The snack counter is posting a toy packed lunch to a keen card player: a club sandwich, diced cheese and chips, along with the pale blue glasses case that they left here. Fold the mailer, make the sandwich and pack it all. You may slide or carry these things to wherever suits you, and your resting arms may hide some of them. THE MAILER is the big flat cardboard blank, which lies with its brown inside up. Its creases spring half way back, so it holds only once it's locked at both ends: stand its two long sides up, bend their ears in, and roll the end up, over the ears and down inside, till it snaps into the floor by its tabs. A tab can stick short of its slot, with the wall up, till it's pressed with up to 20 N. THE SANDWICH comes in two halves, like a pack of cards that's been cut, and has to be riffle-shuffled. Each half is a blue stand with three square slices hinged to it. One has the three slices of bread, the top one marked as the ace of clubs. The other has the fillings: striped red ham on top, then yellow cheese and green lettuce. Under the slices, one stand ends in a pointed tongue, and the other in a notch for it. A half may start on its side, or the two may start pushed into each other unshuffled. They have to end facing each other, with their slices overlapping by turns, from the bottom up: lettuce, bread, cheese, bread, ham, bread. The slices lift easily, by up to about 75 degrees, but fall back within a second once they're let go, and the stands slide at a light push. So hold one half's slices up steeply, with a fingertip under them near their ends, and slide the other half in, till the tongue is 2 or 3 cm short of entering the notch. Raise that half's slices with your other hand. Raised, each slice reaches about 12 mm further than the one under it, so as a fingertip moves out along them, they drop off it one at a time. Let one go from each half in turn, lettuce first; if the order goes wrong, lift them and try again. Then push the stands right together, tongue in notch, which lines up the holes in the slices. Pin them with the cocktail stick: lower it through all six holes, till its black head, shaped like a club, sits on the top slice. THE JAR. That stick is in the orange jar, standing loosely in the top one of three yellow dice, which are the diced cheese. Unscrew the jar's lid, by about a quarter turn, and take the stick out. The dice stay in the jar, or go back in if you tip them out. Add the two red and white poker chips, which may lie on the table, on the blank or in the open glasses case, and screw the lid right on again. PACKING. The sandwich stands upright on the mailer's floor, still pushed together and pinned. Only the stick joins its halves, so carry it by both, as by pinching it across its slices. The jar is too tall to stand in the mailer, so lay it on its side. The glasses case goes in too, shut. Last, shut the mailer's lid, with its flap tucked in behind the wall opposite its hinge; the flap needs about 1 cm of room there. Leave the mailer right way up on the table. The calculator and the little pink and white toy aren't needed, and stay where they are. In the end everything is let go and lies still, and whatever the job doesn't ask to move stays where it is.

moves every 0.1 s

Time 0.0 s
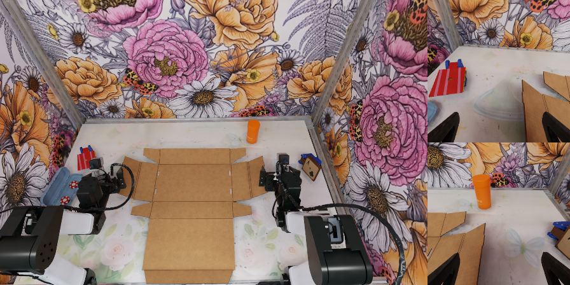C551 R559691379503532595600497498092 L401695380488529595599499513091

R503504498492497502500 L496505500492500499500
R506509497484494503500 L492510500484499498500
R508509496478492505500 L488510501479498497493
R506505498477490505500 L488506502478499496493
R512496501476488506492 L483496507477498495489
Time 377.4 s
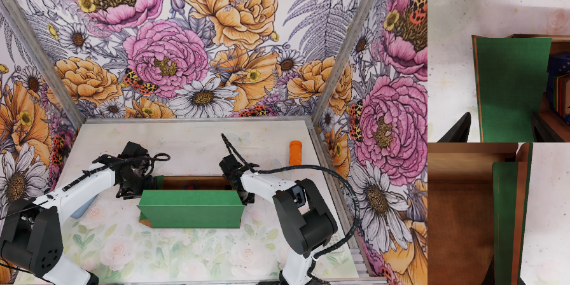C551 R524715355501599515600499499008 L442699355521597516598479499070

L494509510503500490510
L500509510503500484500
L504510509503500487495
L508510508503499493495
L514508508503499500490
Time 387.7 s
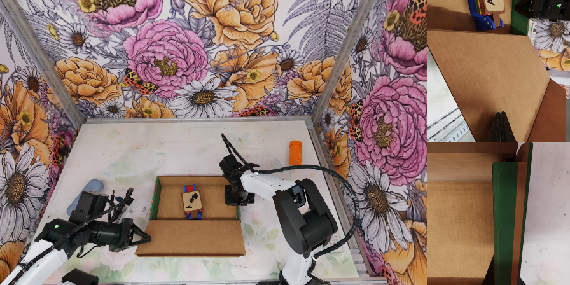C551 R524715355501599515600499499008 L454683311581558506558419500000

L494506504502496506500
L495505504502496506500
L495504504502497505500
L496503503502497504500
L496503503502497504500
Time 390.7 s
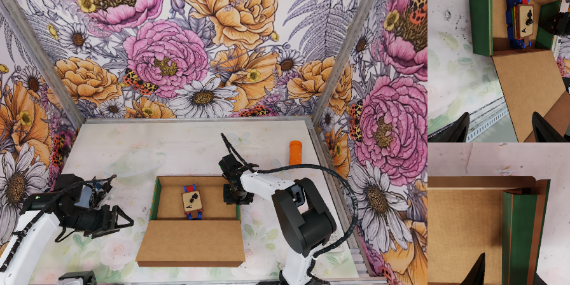C551 R523716357499598518600501499035 L434682320565575511576435499072

R510478483494500495500 L468499515510508514516
R511467480492500495500 L462499523511506516509
R509456485495500496500 L459502527513506517500
R507448490497501497500 L459505526513506518500
R507448490 L459508527513506518500
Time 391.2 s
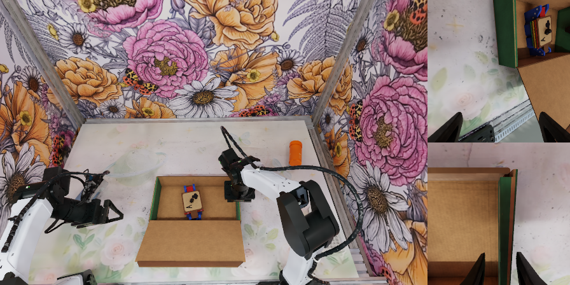C551 R523707355502599513600499499035 L421684327553583517585448489084

R507449490498500498500 L457508529513506519500
R507450489499500498500 L456508531514505519500
R507452489 L457506530514505519500
R513455498501501499509 L456506531514504519500
R521459507503502500509 L455506532513504520500
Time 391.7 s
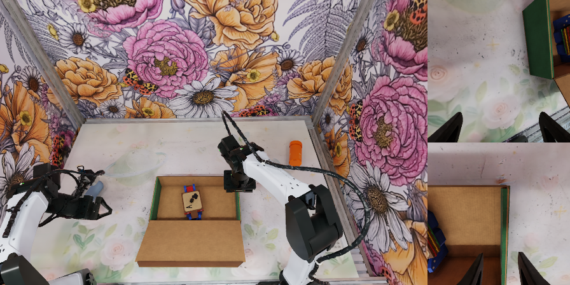C551 R523695357501599514600499499039 L409688335540588524591464480084

R525464511504502500506 L456505532512504519500
R532469514504502499515 L456504532512504519500
R534472516504501499515 L455503532513503519500
R538475518504500498508 L454502533514503520500
R529480511502499498500 L464499526511502516500
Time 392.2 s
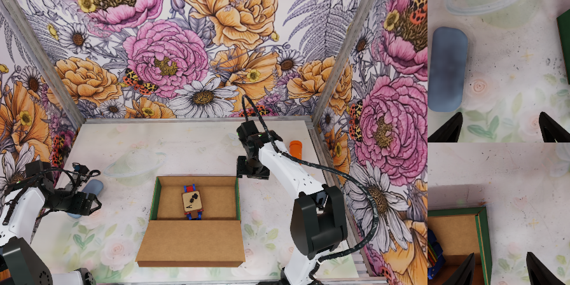C551 R535686367501598521600501491058 L394693345523591534595486473084

R527483512502499498514 L464501525510502516500
R528486514502499498514 L462502525510502516500
R532486519502500498507 L457505528511501517500
R528486515 L465503523509501515500
R526488517503499498506 L468506519507501513500
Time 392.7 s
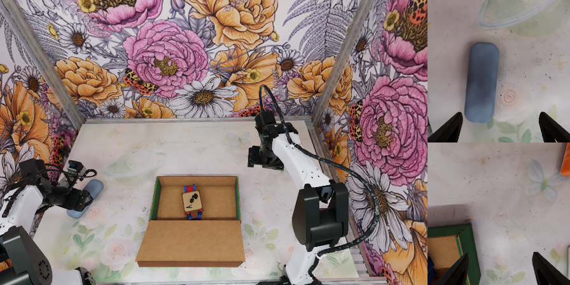C551 R546684375502597524599501488072 L385695352512590542595501470084

R526491518504499499506 L469509515505502513500
R531493523505499499500 L466513514504501513500
R526493519505500499500 L472510511503501511500
R526495521505500498500 L480503509503501508500
R526497522505499498500 L486498507503500506500
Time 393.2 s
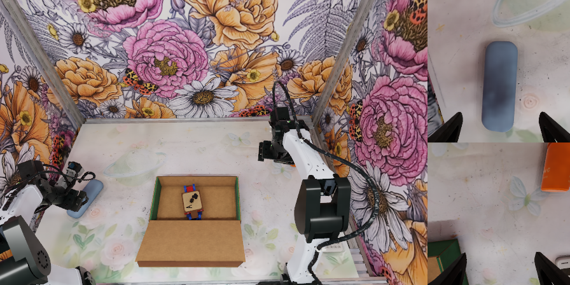C551 R557686383503596527599501485077 L377699355505590544594511467084

R530499527506500498500 L489497505503499505500
R526498520505500499500 L490498504502499504500
R527498520505500498500 L490498503502499503500
R527497521505500498500 L491498503501499503500
R531500526505500498500 L491499503501498503500
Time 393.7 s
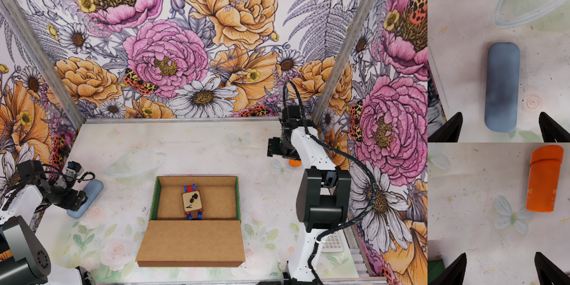C551 R568691392505595531598501482077 L377699356504589545593513467084

R524498518504500499500 L492498503501498503500
R526498518503500498500 L492498503501498503500
R526497520504500498500 L492499503501498503500
R529498524505501498500 L492498503502498503500
R524498518504501499500 L492498503502498503500
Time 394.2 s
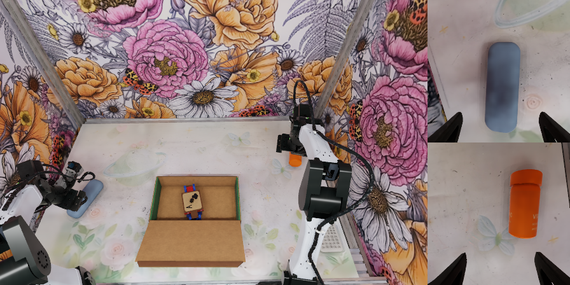C551 R579696400507594533598500479077 L377699356504589545593513467084

R522498514 L493498503502499502500
R518495513 L494498503
R516493513503499499500 L494498504
R515493510 L494498504
R512493507501500498500 L494497504
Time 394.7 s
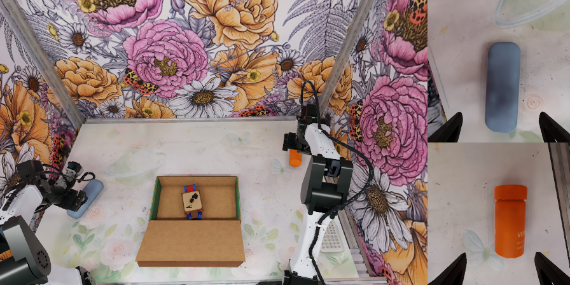C551 R586699404507594534597501477077 L377699356503589545593513467084

R510492506 L495497504
R508492505 L495497504
R509492503 L495497504502499501500
R510492503501500499500 L495497504
R511492503 L495497504
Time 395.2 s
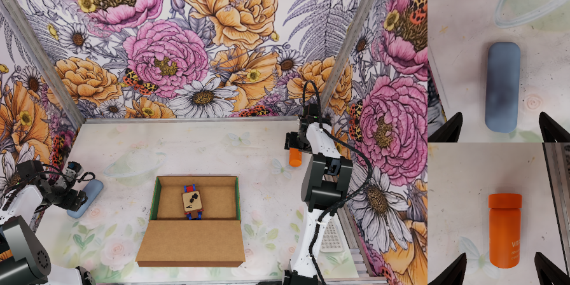C551 R588700407508594534597500477077 L377699356503589545593513467084

R508491502 L495497504
R504490501 L495497504
R501489500 L495497504
R501489500 L495497504
R501489500 L496498504
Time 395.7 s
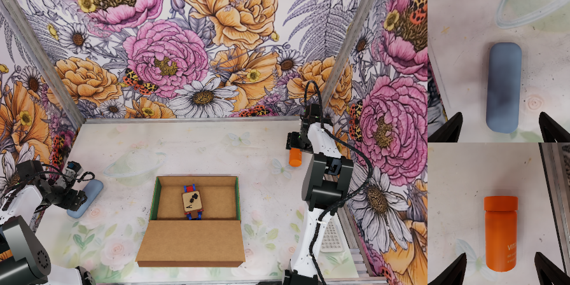C551 R590701407508594534597500476077 L376699356503589546594514467084

R501489500 L497498503
R501489500 L498498502
R501489500 L499498502
R501490499 L499498502
R500491498 L499498502
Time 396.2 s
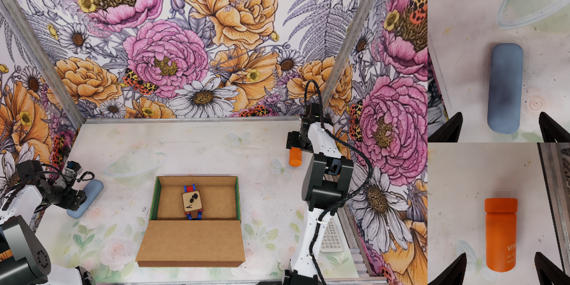C551 R590700408508593535597500477077 L376699356503589546594514468084

R500492498 L499498502
R501492498 L499498502
R501492498 L499498502
R500492498 L499498502
R500492498 L499498501
R500492498 L499498501
R500492498 L499498501
R500492498 L499498501
R500492498 L499498501
R500493498 L499498501
R500494498 L499498501
R501495498 L499498501
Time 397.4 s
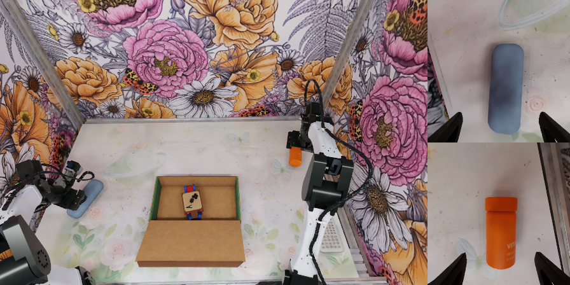C551 R590699407508594534597500477077 L376699356502589546593514468084

R501495499
R501495500
R501495501
R501495501
R501495501
R501495500
R501495500
R501495500
R501495500
R501505503500500500500 L501511503497501498500
R502515506498500500500 L503522506493502496500
R503523508497500500500 L504530508490502494500
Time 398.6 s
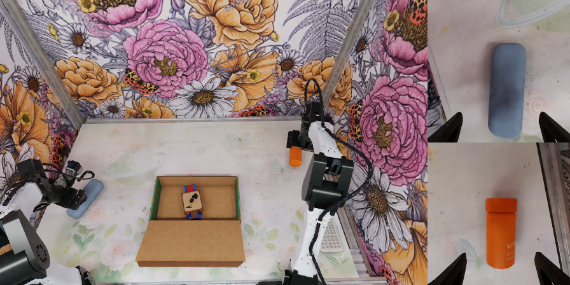C551 R590699408508593535597500477077 L375702358504590543594511467084

R503531508495500500500 L506531508490503494500
R501533503494500501500 L506519506494502496500
R501531502494500501500 L508515505495503497500
R501526502496500500500 L509514505496503497500
R502523504496500500500 L509516505495503497500
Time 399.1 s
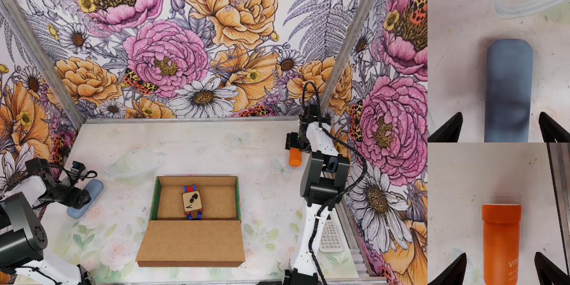C551 R591706410507595532597500478077 L375710360509593535594504465084

R501521502497500500500 L509514502495502497500
R501521503497500500500 L508511502496502498500
R501521501497500500500 L507509503497502498500
R501522502497500500500 L507510503497502498500
R501523503497500500500 L507512503497502498500
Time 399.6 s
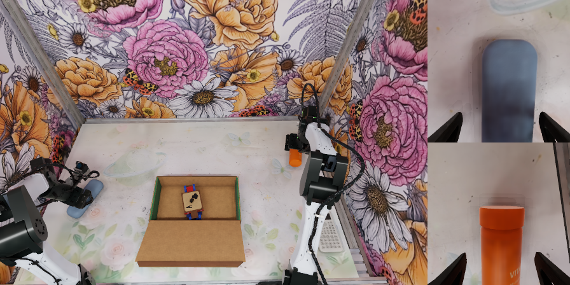C551 R591709411507595530597500478077 L375714361511594532593501464084

R502522504 L507512503497502498500
R502520504 L507510503497502498500
R501517503 L507507502498502498500
R501515503 L507504501
R501513503 L507503499
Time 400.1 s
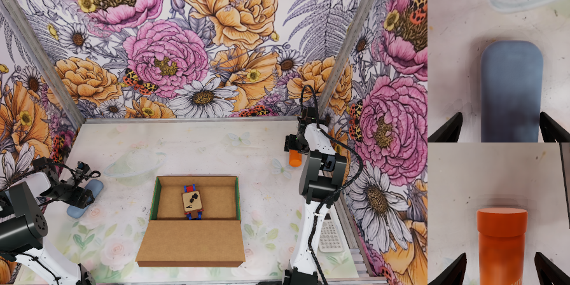C551 R591711411507595529597500478077 L375716362512594531593500463084

R501513502 L507503499
R501513502 L507504499
R501514501 L507504499
R501514501 L507504499
R501514501 L507504499
R501514501 L507504499
R501514501 L507503499
R501513501 L506502499
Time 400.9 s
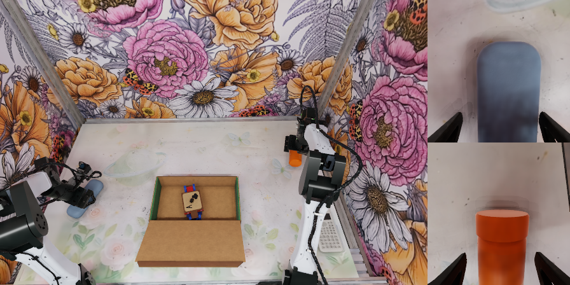C551 R591713412507595529597500478077 L376716363513594530593499463084

R500508500 L504501499
R500503500 L503501498
L503501498
L503501498
L503501498
L503501498
L503501498
L502501498
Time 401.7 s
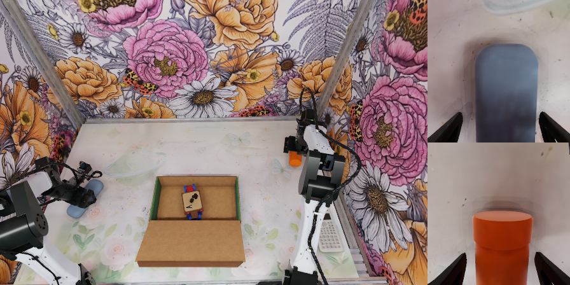C551 R591714412507596528597500478077 L377716363513594530593499462084

L502501498
L501501498
L501501497
R500500500499500500493 L501501497499500500493
R500500500499500500493 L501501498499500500493
R500500500499500500486 L501501498499500500486
R500501499499500500486 L501501497499500500486
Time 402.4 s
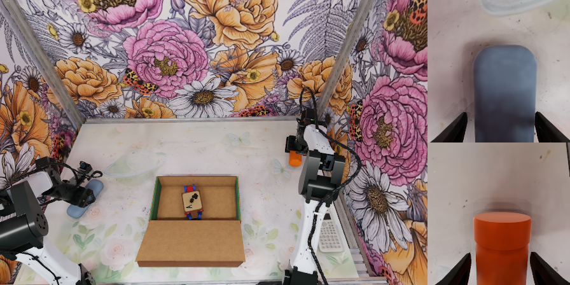C551 R591714412507595529597500478063 L377716363514594530592499462070

R500502498499500500486 L500501497499500500486
R500502498499500500486 L500501497499499500486
R500502498499500500486 L500501497499499500486
R500502498499500500486 L499501498499499500486
R500502498499500500493 L499501498499499500493
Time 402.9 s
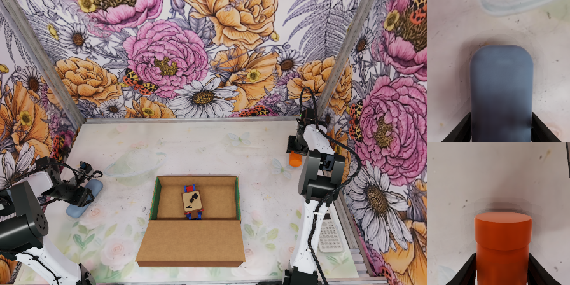C551 R591714412507595529597500478053 L377716363514594530592499462060

R500502498499500500493 L500501498499499500493
R500502498499500500493 L499501498499499500493
R500502498 L500501498
R500502498 L500501498
R500502498 L499501498
R500502498 L499501498
R500502498 L499501498
R499502498 L500501498
R499502498 L499501498
R500502498 L499501498
R500502498 L500501498
R500502498 L499501498
R500502498 L499501498
R500502498 L500501498
R500496499500500500490 L499486499503499502490
R500489500501500500490 L497471500507499504490
R500484501503500499490 L497456502511499507490
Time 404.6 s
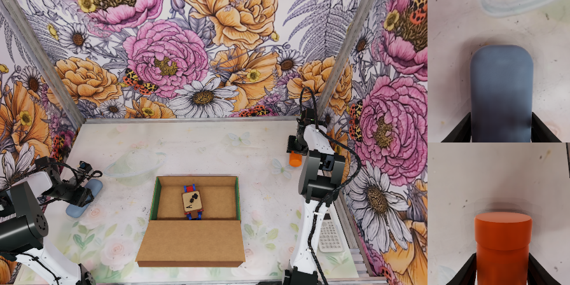C551 R591714412507595529597500478053 L377714363513594532592500462060

R500482501503500499490 L496455502511499507490
R500470502506500499490 L507451495505499504490
R501458504508500498490 L518452486496498501490
R500451503509500498490 L526451485492497499490
R499446503510500498490 L527448488492495500490
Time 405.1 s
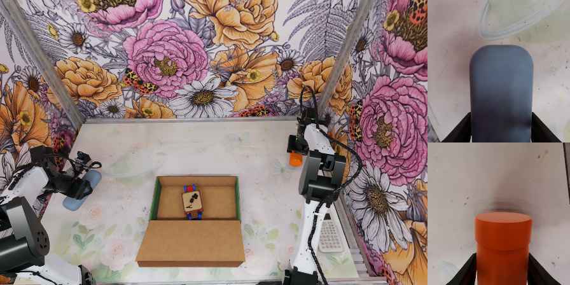C551 R591711412507595529598500478053 L383697363512593534592502461060

R499444504511500497490 L526453486491494499490
R496447499509500498490 L529462489493492500490
R493453494507500499490 L531468492497490502490
R491458491505500499490 L531472495500490504490
R488462489504500499490 L531476497503488504490
